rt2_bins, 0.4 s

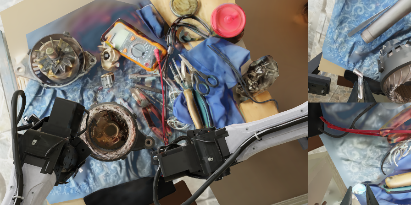R 77 -49 55, 6 -3 -100, 93 -35 7, 19. L 192 218 111, -3 2 -100, 28 -96 -3, 7. Camera 85 69 1036, 15 -8 -99, -47 -88 0

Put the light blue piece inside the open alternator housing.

0 128 128 140 132 132 99 241 135 104 154 128 128 105 248
